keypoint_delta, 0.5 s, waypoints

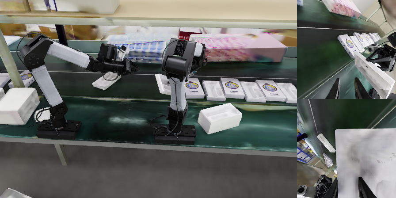R 107 556 936, -65 68 34, 25 61 -75, 33. L -65 516 973, 82 36 44, 57 -61 -56, 26. Camera 710, 0 59 81, 100 0 0

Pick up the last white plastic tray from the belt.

R582482435650593475669546471 L537544611400650451369610455
